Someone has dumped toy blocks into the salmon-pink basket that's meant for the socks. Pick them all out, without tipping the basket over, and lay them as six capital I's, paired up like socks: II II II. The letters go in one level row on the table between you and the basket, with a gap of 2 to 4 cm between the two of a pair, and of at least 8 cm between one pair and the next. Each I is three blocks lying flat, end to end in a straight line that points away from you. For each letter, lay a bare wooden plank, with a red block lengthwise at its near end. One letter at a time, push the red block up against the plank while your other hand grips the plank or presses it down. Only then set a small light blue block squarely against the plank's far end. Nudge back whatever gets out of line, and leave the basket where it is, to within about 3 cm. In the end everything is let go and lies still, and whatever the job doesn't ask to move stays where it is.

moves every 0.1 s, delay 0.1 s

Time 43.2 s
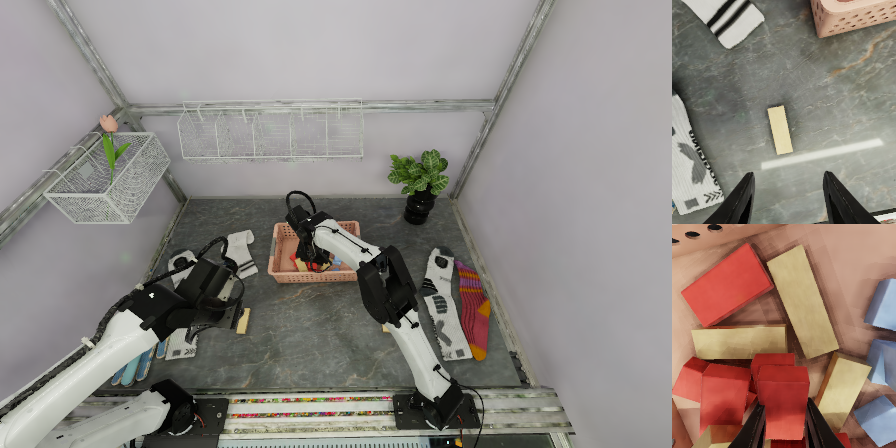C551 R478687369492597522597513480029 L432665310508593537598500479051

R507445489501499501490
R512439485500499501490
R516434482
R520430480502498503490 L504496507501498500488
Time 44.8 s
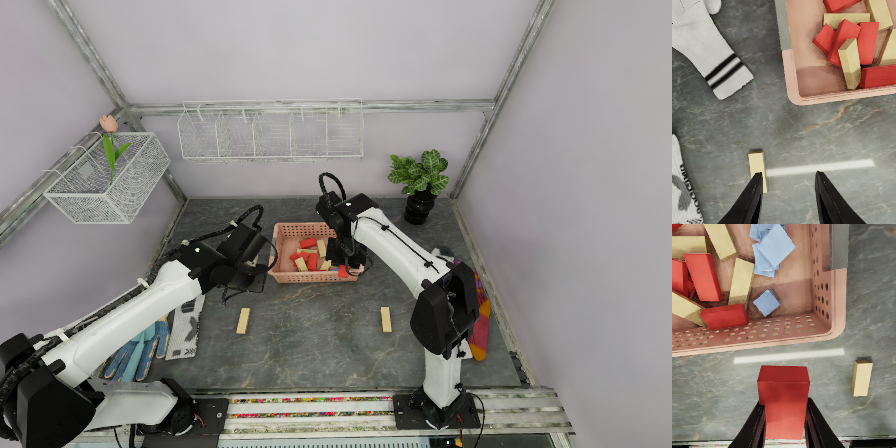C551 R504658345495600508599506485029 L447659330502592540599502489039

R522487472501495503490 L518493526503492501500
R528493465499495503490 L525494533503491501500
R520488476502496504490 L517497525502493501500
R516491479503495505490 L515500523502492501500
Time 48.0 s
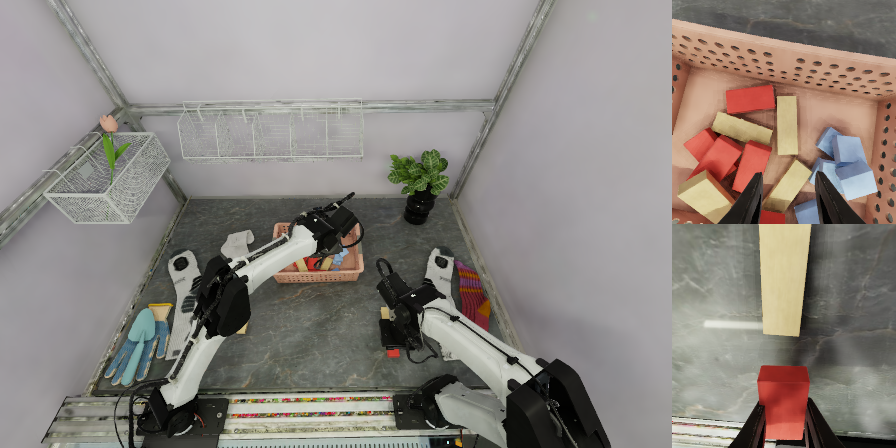C551 R535686301491599494600509497029 L490676369489584553598500520039

R498493501503499502490 L497503502
R498493501503498502490 L497502502
R498493501503499502490 L497503502
R498493501503499502490 L497503502
R498493501503499502490 L497502502
R498493501503498502490 L497503501
R498493501503498502490 L497503502
R498494501503499502490 L497503502
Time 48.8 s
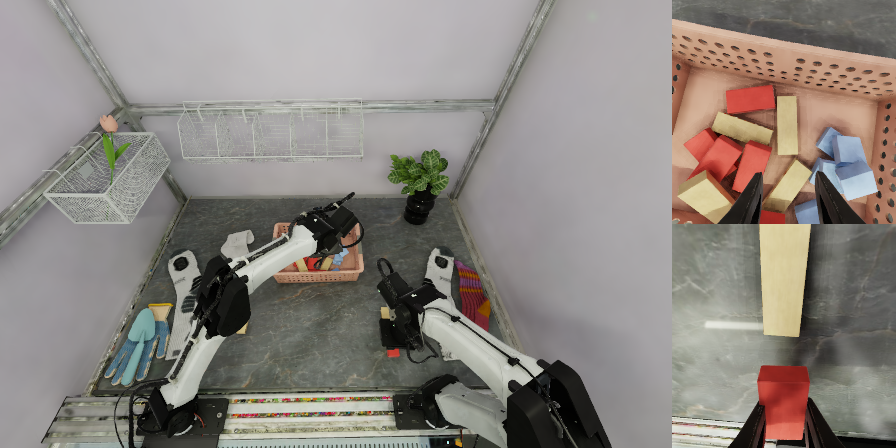C551 R535686302491599494600509497029 L490676369489584553598500520039

R498495501 L497503502
R498495501 L497503502
R498495501 L497503502
R498495500 L497502501
R498495501 L497502500
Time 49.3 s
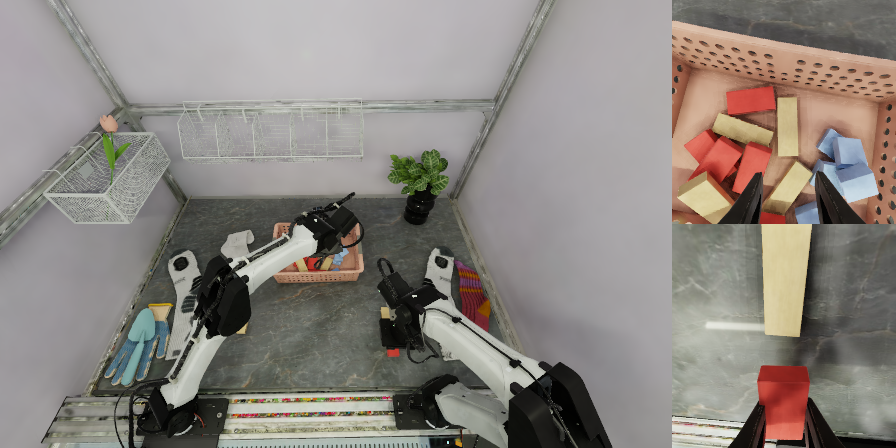C551 R534686302490599495600510498029 L490676369489584554598500520039

R499496501 L498501500
R499497500 L498501499
R499497500 L498501499
R499497500 L498501499
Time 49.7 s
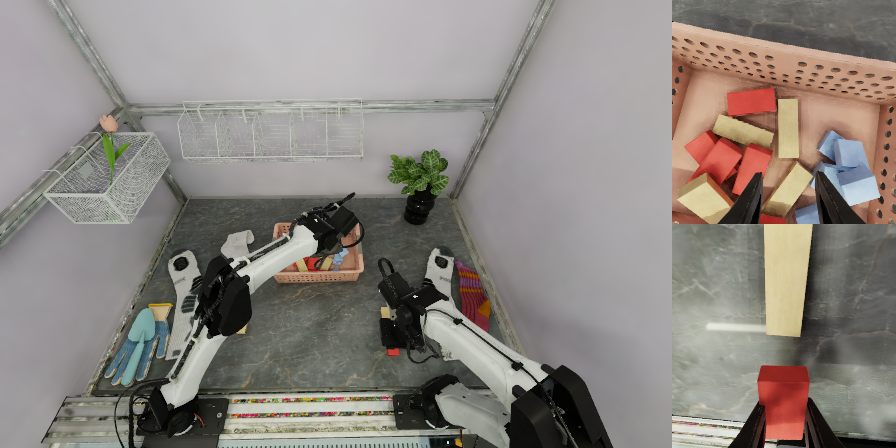C551 R534685302490599496599510498029 L490676370488583554598500521039

R499497500 L498501499
R499497500 L498501499
R499497500 L498501499
R499497500 L498502499
R499497500 L498501499
R499497500
R499497500
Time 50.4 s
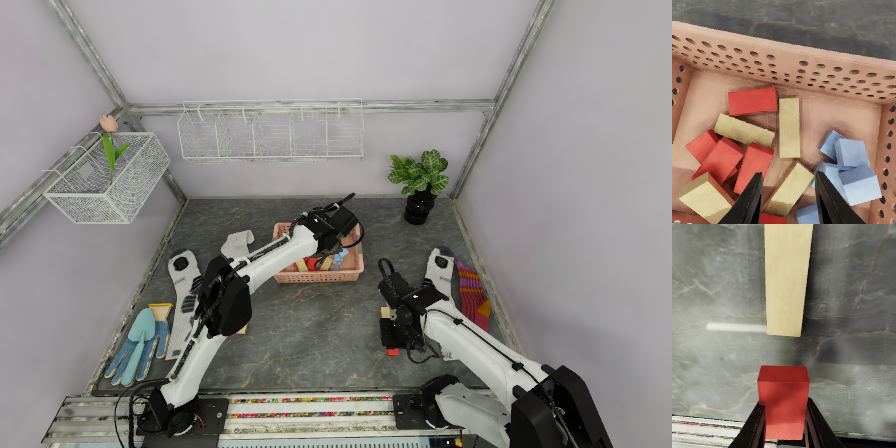C551 R534685302490599496599510498029 L490676369488583554598501521039

R499498500
hold
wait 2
R500506499500501498490 L499501508498500497505
R499512499500502496490 L499501513496501495505
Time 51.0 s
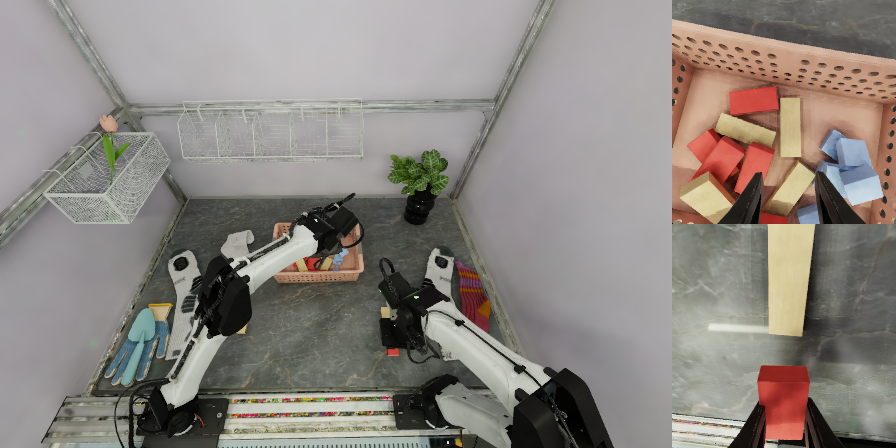C551 R534685302489599497599511498029 L490676369487584553598501521039

R500516499500503495490 L501501516495502494500
R500515500500503495490 L498503512495502495500
R501513503501503496490 L496504509494503496500
R501511504502503497490 L498504506494504496500
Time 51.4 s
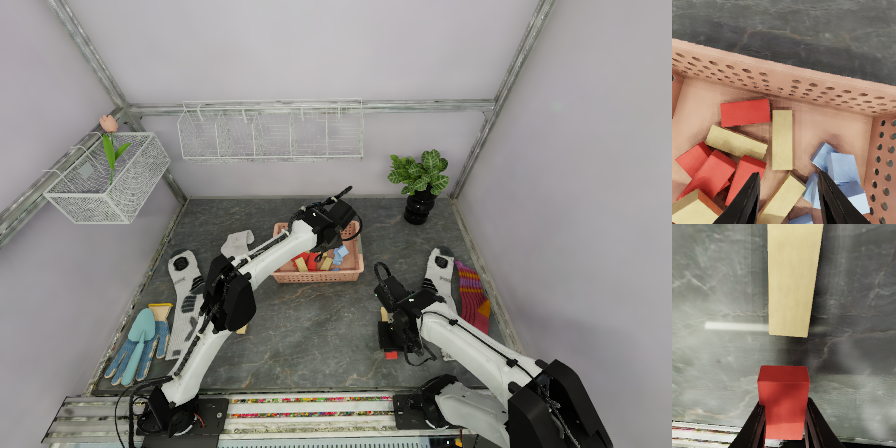C551 R533688301491599496600509498029 L491675374491584553597497522043

R502511503501502497490 L501503507495504495500
R502512502501502497490 L500502507495504495500
R502512502 L499503508495504495500
R502511502 L499502508496504495500
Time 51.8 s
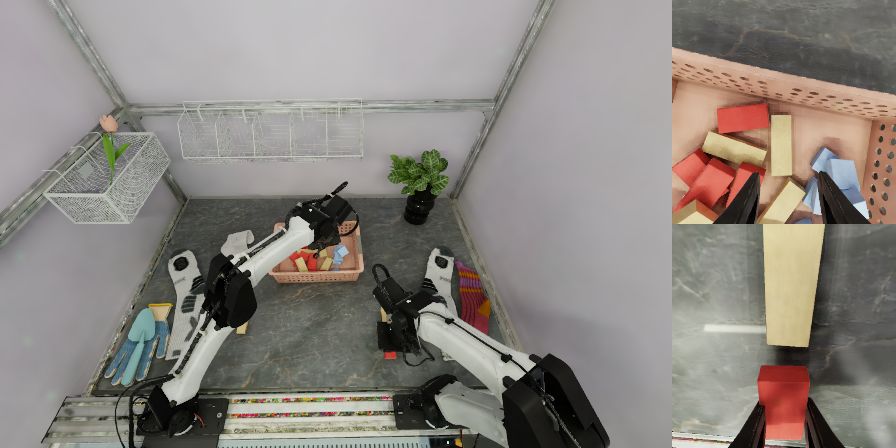C551 R533690301491600496600508497029 L490676376494586550598494521043

R502508502 L499503505496504496500
R502506503 L500503501497503497500
R502505502 L502502500497503498500
R503505501 L502502500498503498500
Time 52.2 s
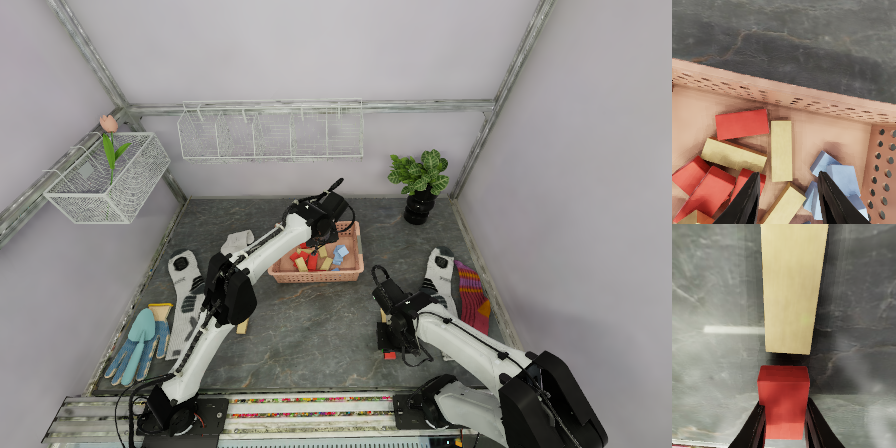C551 R533692302491600497600509497029 L489676378497587549598492520043

R503505501 L502502500498503498500
R503505500 L502502500498503498500
R503505500 L501502500498502498500
R503505500 L501502500498502498500
R503505500 L501502500498502498500
R503505500 L501502500498502498500
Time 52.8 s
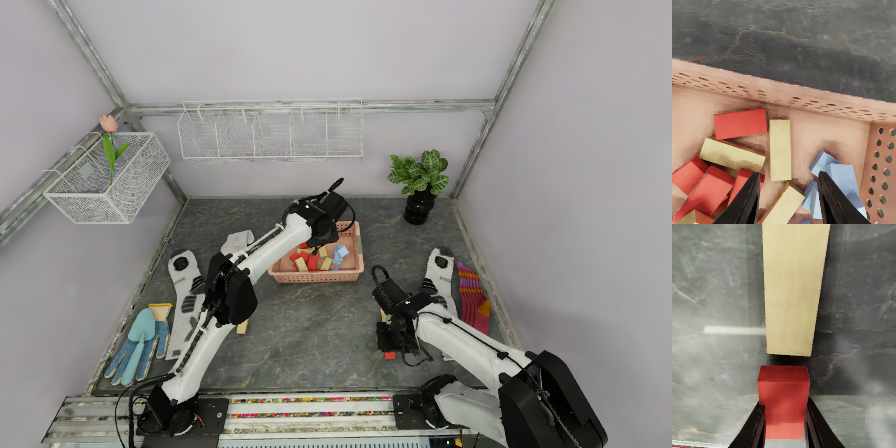C551 R533692302491600497600509496029 L489676378497588548598492520043

R503504500 L501502500498502498500
R502502501 L501502500498502499500
hold
hold
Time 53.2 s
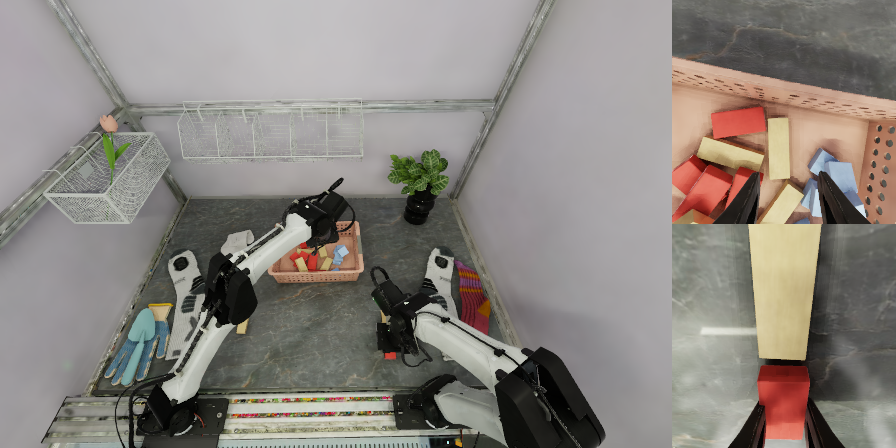C551 R534693302493600497600507496029 L490676377498588547598492519043

hold
hold
hold
hold
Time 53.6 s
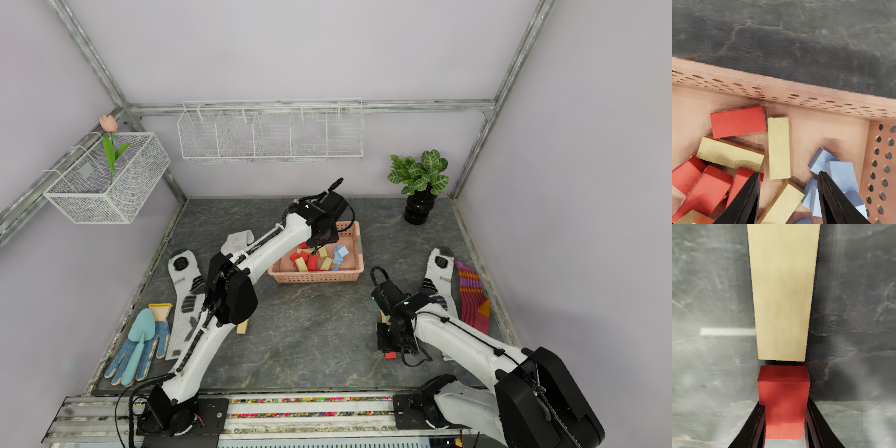C551 R534693302494600497600506496029 L490676377499588547598492519043

hold
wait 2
R500500500500500501521
R500500500500500501521
R500500500500500500518
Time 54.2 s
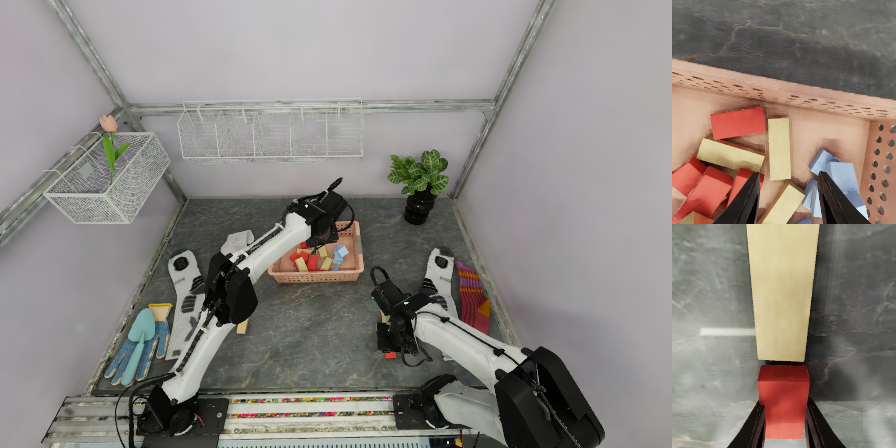C551 R534693302494600497600506495038 L489676377499589546598492518043

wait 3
R500492500 L499513504
R499485501 L497526508498500501500
R499477501 L497539510
R499471503 L497547511
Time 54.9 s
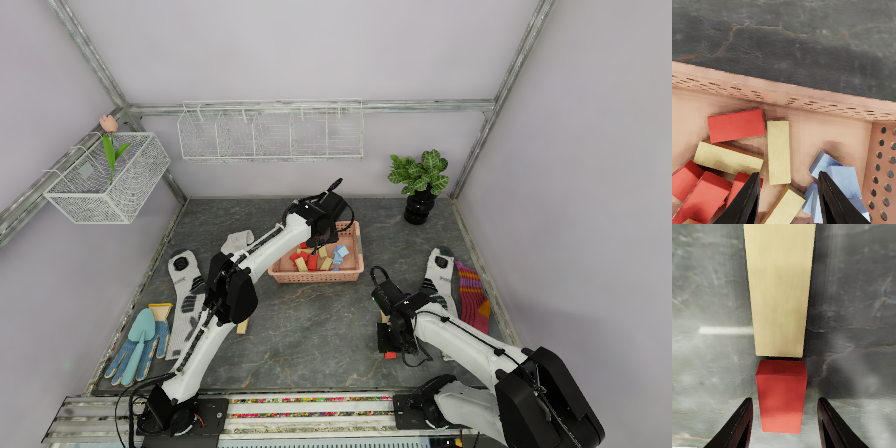C551 R534693301494600496600506495048 L490677378499588547598492518043

R500469502 L499541510
R502470499 L502532509
R502471503503497500500 L503518507
R502470507506495500500 L503509504
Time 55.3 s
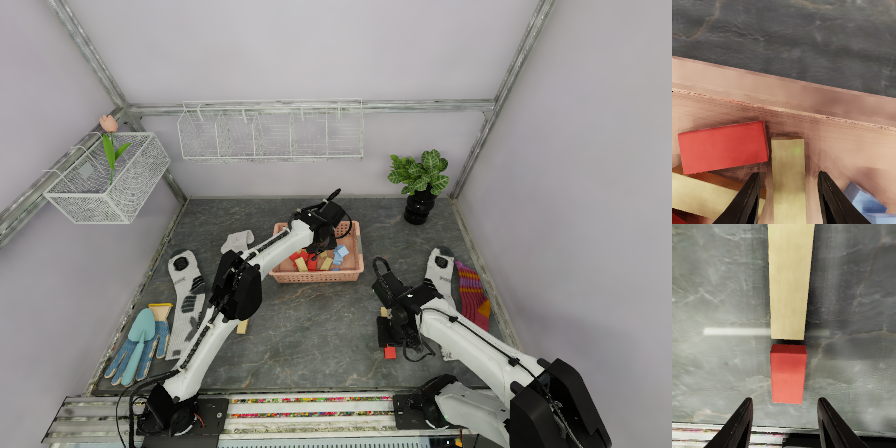C551 R533684303493600498600507495048 L488691381497590544598494519043

R500468516513492501500 L501504503
R498465524518490501500 L500503501
R497463529522488501500 L500504500
R496462531524488501500 L499504500
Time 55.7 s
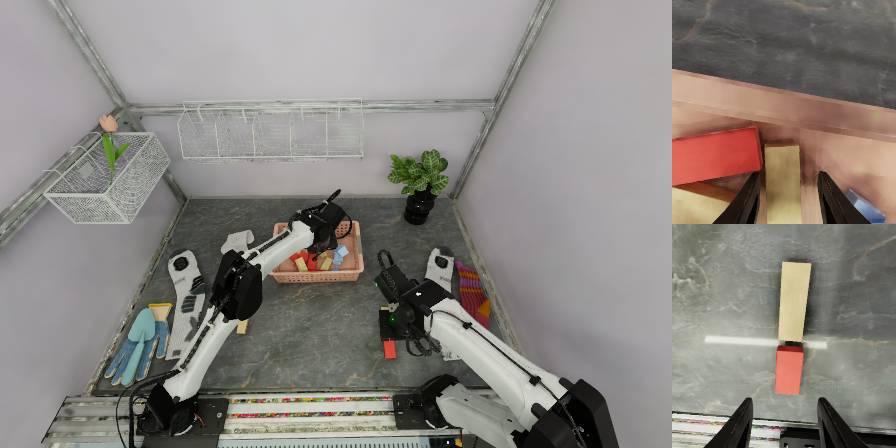C551 R533676307492599509600508501048 L489692382498589545598493518043

R496471524518490501500 L499504500
R495471523518491501500 L499504499
R495472522517492501500 L499504499
R494471522517493502500 L499504499
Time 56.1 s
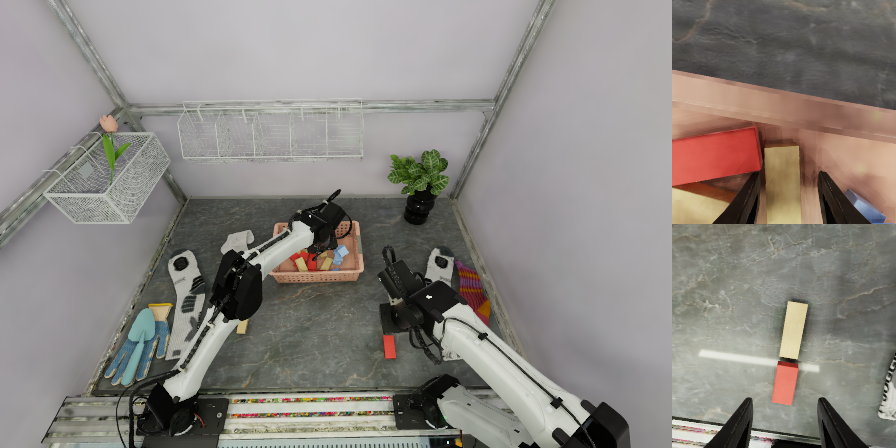C551 R533669312491597522599507510048 L489692382498589545598493518043

R494471521517493502500 L499504499
R495473520515494501500 L499504500
R495477517513494501500 L499502500
R496484513509496500500 L499501499
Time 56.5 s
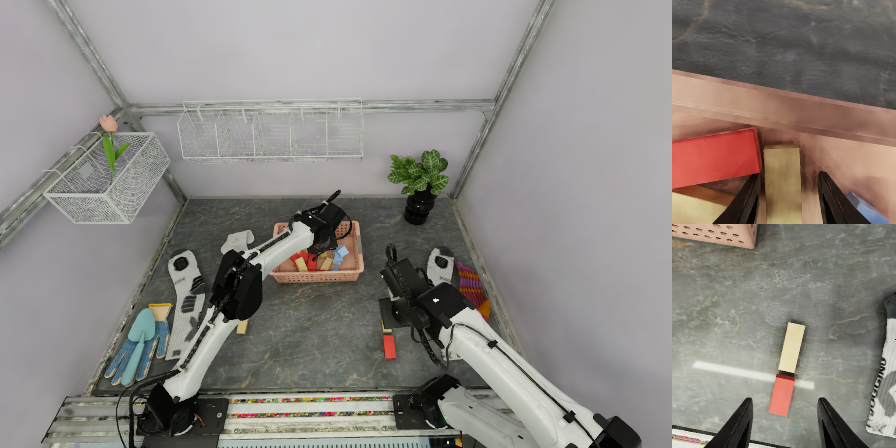C551 R532664316490594532599505516048 L489693382498589545598493518043

R496490509506497500500 L499501499
R497494507504497500500 L499501499
R497497506503498500500 L499501499
R497500506501498499500 L499501499
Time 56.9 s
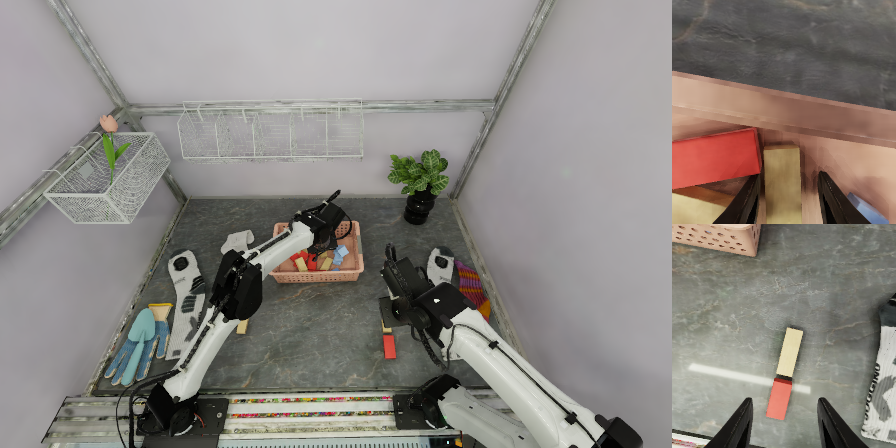C551 R532663317490593535598503518048 L489693382498589545598493518043

R498501505 L499501498
R498500505 L499501498
R497497505503498501500 L499501498
R498497504503498501500 L499500497
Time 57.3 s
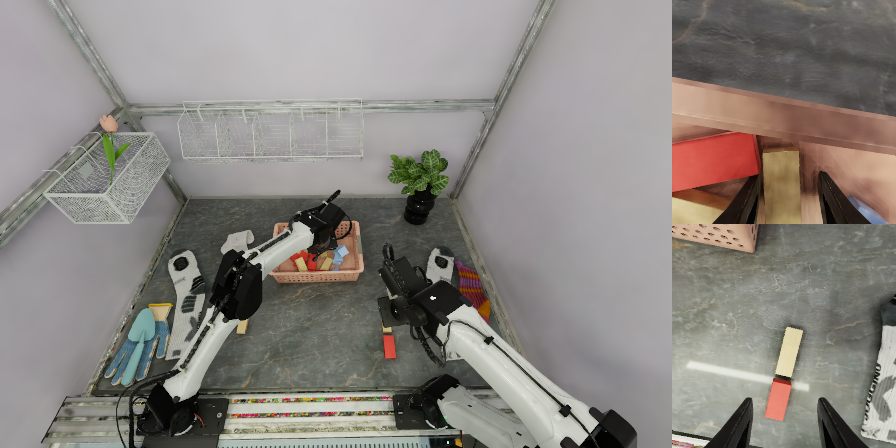C551 R532664317491594533598503518048 L489693382499589546598492518043

R498497504503498501500 L499500497
R498497504503498501500 L499500497
R498497504503498501500 L499500497
R498497504503499501500 L499500497
R498497504 L499500497
R498497504 L499500497
R498497503 L498500497
R498497503 L499500497
R498497503 L499500497
R498497503 L499500497
R498497503 L499500497499499501460
R498497503 L499500497499499501460
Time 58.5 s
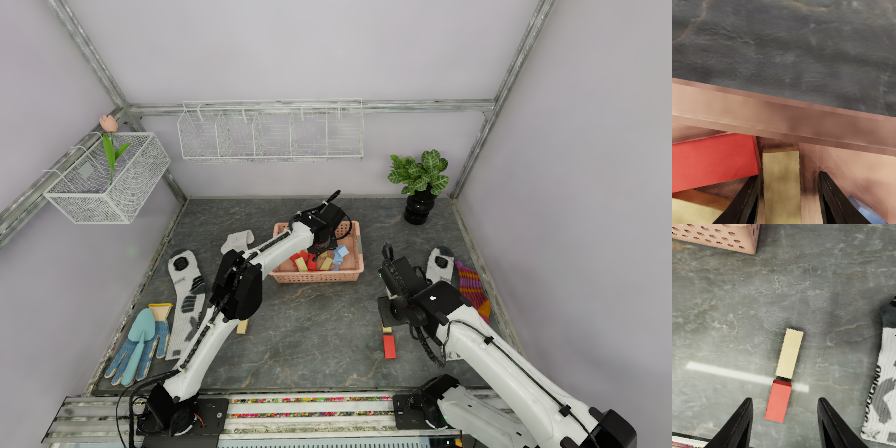C551 R532664317491594534598503518048 L489693382499589546598492518034

R499497503 L499500497499499501477
R499497502 L499500497499499501477
R500498501 L499500498499499501477
R500498501 L499489496
